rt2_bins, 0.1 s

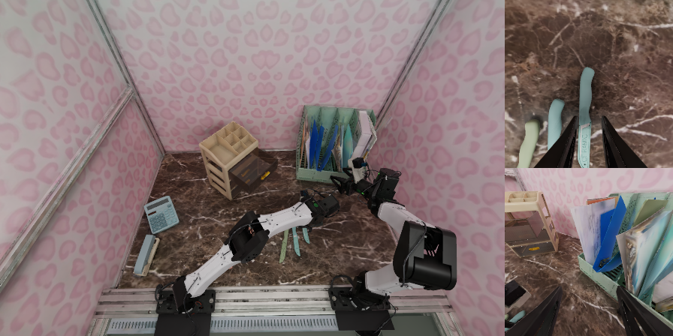R 416 -299 192, 81 53 -27, 54 -84 -2, 75. L 293 -163 32, 38 -7 -92, 4 -99 9, 35. Camera -119 63 884, 64 0 -77, -1 -100 -1

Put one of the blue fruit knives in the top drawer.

0 128 128 128 128 128 128 54 128 128 128 128 128 128 159
